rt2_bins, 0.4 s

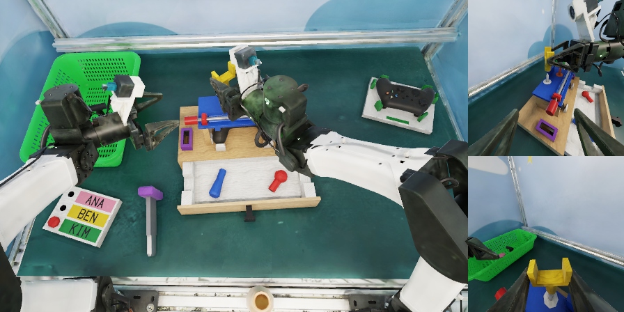R 443 55 236, 78 63 -6, 62 -78 -6, 51. L 376 184 210, 52 -83 -20, -85 -53 -1, 79. Camera 2 6 708, 47 5 -88, 2 -100 -5

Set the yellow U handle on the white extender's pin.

0 129 129 124 128 128 128 126 128 128 128 128 128 128 29
